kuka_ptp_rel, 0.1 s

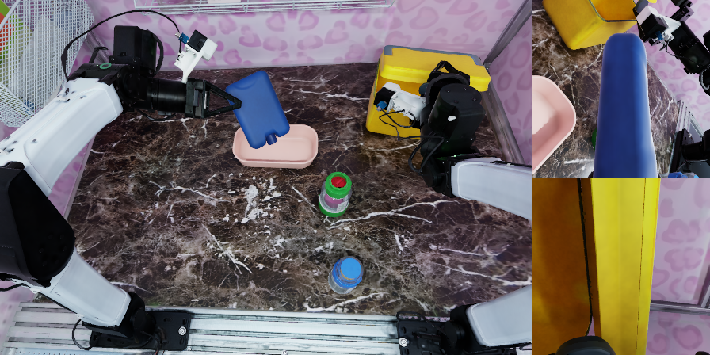R joints 8 95 43 42 21 -86, 472 -300 199, 96 -24 -16, 16 -4 99, 71. L joints -6 102 85 -40 65 5, 386 107 250, 13 -92 -36, -60 -36 71, 25. Camera -4 -8 699, 46 9 -88, 4 -100 -8

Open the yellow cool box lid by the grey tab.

R: PTP_REL {A1 -0.36, A2 -0.78, A3 3.31, A4 -5.34, A5 -0.40, A6 0.34}
R: GRIP(70.1)
L: GRIP(0.0)
